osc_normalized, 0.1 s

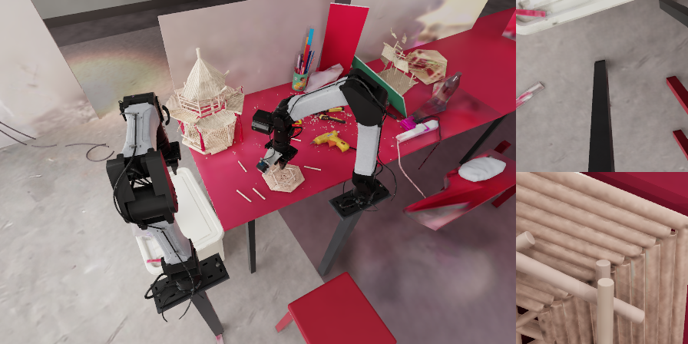R 242 -122 38, 0 0 -100, 94 35 0, 30. L 269 253 176, -1 0 -100, -22 -97 0, 32. Camera -323 254 836, 56 -28 -78, -46 -89 0

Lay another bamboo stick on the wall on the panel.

[0.000, -0.001, 0.033, 0.001, -0.001, -0.019, 0.36, 0.000, 0.000, 0.000, 0.000, 0.000, 0.000, 0.30]
